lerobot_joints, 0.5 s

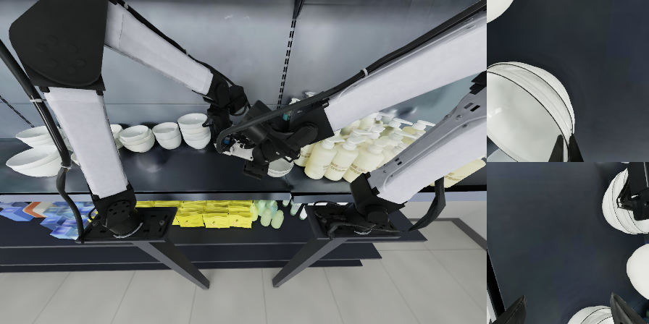R joints 71 82 43 -18 24 -18, 172 -17 88, 54 35 -77, 84 -23 49, 72. L joints -44 106 73 -44 -12 49, 306 72 65, 32 0 -95, -95 1 -32, 3. Camera -169 8 394, 74 -2 -67, -2 -100 1
{"right_j1.pos": 70.8, "right_j2.pos": 81.5, "right_j3.pos": 42.5, "right_j4.pos": -18.2, "right_j5.pos": 23.5, "right_j6.pos": -18.2, "right_grip.pos": 78, "left_j1.pos": -43.6, "left_j2.pos": 105.6, "left_j3.pos": 72.7, "left_j4.pos": -43.8, "left_j5.pos": -12.2, "left_j6.pos": 48.9, "left_grip.pos": 3}

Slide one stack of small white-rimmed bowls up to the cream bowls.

{"right_j1.pos": 58.6, "right_j2.pos": 66.4, "right_j3.pos": 38.3, "right_j4.pos": -32.6, "right_j5.pos": 9.1, "right_j6.pos": -45.3, "right_grip.pos": 78, "left_j1.pos": -44.6, "left_j2.pos": 99.9, "left_j3.pos": 65.4, "left_j4.pos": -42.3, "left_j5.pos": -11.6, "left_j6.pos": 50.1, "left_grip.pos": 0}
